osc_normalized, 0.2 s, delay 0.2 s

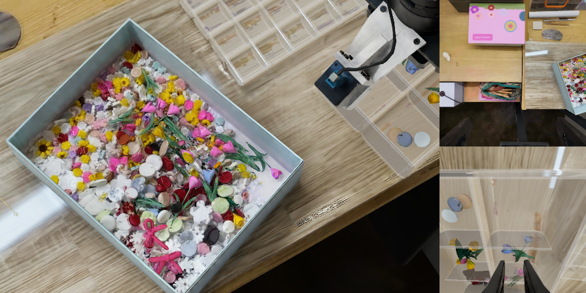R 286 -263 37, -2 -8 -100, 98 18 -3, 22. L 273 278 312, 46 2 -89, 2 -100 -1, 95. Camera 58 74 844, 27 -15 -95, -50 -87 0

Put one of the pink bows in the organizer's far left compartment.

[-0.040, 0.175, 0.025, 0.040, 0.006, -0.002, 0.70, 0.000, 0.000, 0.000, 0.000, 0.000, 0.000, -1.00]
